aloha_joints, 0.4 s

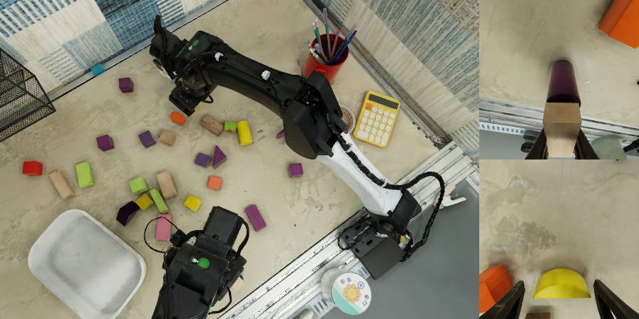R joints 21 149 138 -65 1 3, 520 -113 26, 20 7 -98, 29 -96 0, 71. L joints -58 94 64 -63 11 -74, 116 60 81, -20 -6 -98, 29 -96 0, 24. Camera 151 1 762, 22 -15 -96, -57 -82 0
[-1.007, 1.635, 1.113, -1.096, 0.194, -1.291, 0.26, 0.367, 2.606, 2.404, -1.136, 0.013, 0.055, 0.77]

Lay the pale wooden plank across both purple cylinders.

[-1.004, 1.655, 1.118, -1.093, 0.198, -1.305, 0.23, 0.365, 2.614, 2.411, -1.143, 0.018, 0.051, 0.77]
